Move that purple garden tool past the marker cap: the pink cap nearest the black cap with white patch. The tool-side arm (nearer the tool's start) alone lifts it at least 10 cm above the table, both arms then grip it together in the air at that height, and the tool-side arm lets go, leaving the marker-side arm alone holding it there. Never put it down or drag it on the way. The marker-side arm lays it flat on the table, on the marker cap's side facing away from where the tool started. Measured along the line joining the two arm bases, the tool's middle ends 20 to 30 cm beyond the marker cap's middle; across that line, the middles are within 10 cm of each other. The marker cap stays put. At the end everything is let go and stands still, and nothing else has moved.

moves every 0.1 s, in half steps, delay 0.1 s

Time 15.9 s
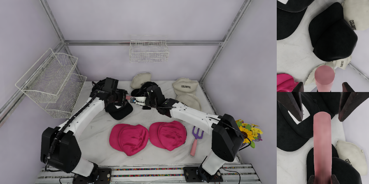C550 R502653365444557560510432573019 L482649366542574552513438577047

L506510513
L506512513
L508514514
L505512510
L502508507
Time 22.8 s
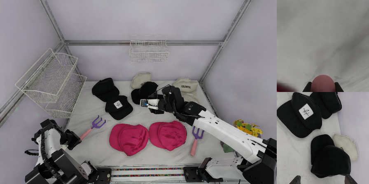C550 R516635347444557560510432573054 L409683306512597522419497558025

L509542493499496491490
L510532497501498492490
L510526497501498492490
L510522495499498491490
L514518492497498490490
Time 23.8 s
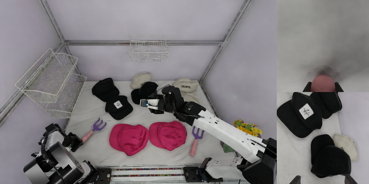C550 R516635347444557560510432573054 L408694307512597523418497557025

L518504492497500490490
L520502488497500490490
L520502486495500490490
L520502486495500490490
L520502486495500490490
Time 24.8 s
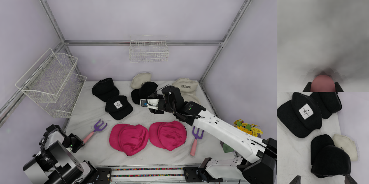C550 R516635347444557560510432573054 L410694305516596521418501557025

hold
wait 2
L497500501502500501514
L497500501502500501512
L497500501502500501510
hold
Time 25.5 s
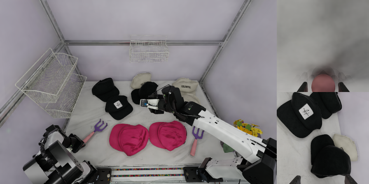C550 R516635347444557560510432573054 L410694305517596522417502556037

hold
hold
L497482501499500502510
L497460501499500502510
L497420501499500502506
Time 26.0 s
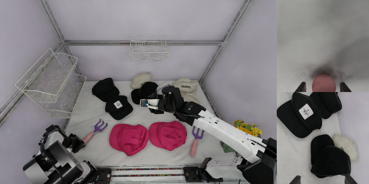C550 R516635347444557560510432573054 L411693305518596521418503556046

L494382504
L497382501
L510400491
L520444482492500493500
L520472482492500493500
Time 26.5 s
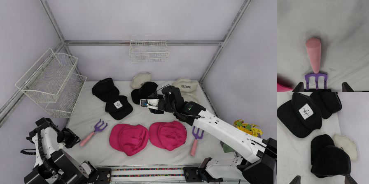C550 R516635347444557560510432573054 L408675307514596524418498557046

L513486488495500496500
L507486494
L503486499
L500486500
L499486504
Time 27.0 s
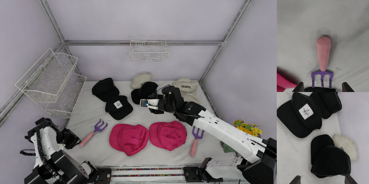C550 R516635347444557560510432573054 L410674305517596521418503557046

L497490503
L499496502
hold
hold
hold
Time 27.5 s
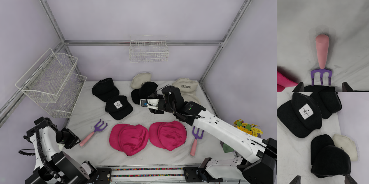C550 R516635347444557560510432573054 L410673306516596522418501557046

hold
hold
hold
hold
hold
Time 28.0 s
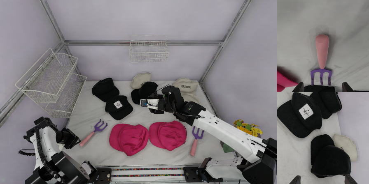C550 R516635348444557560510432573054 L410673306516596522417501556046

hold
hold
hold
hold
hold
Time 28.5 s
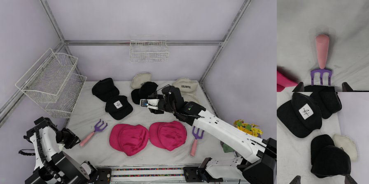C550 R516635348444557560510432573054 L410673306516596522417501556046

done
